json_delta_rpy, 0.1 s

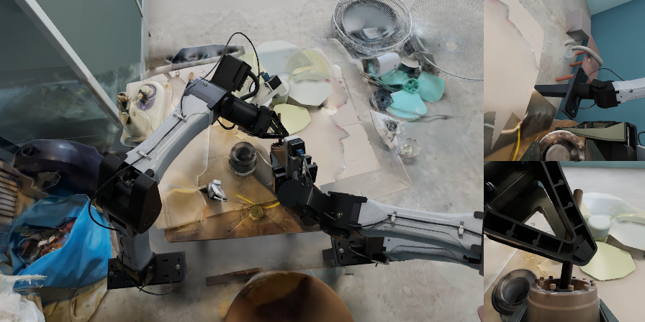R 238 -75 173, 91 20 -37, 20 -98 -5, 49. L 279 -73 200, -31 -81 -50, -48 -32 82, 36. Camera -18 37 894, 32 -2 -95, -9 -100 -2

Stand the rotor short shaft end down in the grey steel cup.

{"right": {"position": {"x": 0.6, "y": 0.0, "z": 0.4}, "grip": 0.07}, "left": {"position": {"x": 0.5, "y": 0.4, "z": -0.2}, "rotation": {"roll": 0.1, "pitch": -0.1, "yaw": 0.1}, "grip": 0.00}}
